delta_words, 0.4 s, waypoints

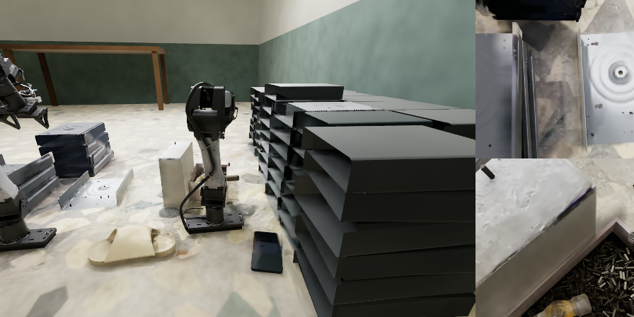R -153 298 941, -61 74 28, 62 23 75, 4. L -769 194 850, -5 88 46, 99 0 12, 92. Camera 514, 0 36 93, 100 0 0

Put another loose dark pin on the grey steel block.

R left 53 up 37 away 3 tipaway 22 ccw 14 tipleft 15 close 3 L right 0 tipaway 0
